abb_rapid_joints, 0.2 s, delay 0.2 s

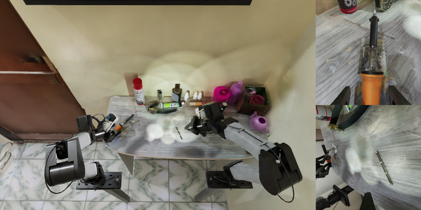R joints 23 71 35 -20 -30 48, 233 -120 89, 25 65 -72, -17 -70 -69, 0. L joints 14 76 19 -2 44 48, 260 253 31, 52 -59 -62, -74 -67 2, 55. Camera -172 17 949, 53 1 -84, -1 -100 -1
T_ROB_R: MoveAbsJ [23.5,70.7,35.0,-20.4,-29.8,48.4], vmax, fine, tool0;
T_ROB_R: g_MoveTo 0.0;
T_ROB_L: MoveAbsJ [13.7,76.3,19.0,-2.3,44.2,48.0], vmax, fine, tool0;
T_ROB_L: g_MoveTo 54.7;

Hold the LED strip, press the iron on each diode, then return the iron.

T_ROB_R: MoveAbsJ [23.5,70.8,35.0,-20.4,-29.7,48.4], vmax, fine, tool0;
T_ROB_L: MoveAbsJ [17.4,59.4,22.6,-17.4,46.2,51.9], vmax, fine, tool0;
T_ROB_L: g_MoveTo 65.0;
